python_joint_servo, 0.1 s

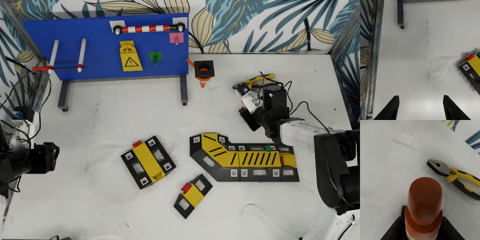R joints 8 112 58 9 -5 -31, 477 -218 41, 68 19 -70, 54 -78 31, 50. L joints 19 57 58 -57 12 16, 252 356 218, 57 -1 -82, -1 -100 0, 57. Camera -10 -2 861, 48 2 -88, 1 -100 -2
right.servo_j([0.141, 1.948, 1.021, 0.162, -0.079, -0.544])
right.gripper.move(0.050)
left.servo_j([0.333, 0.997, 1.016, -0.996, 0.209, 0.274])
left.gripper.move(0.057)

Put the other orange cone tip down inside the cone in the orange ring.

right.servo_j([0.174, 1.918, 1.155, -0.179, 0.057, -0.807])
right.gripper.move(0.038)
left.gripper.move(0.058)
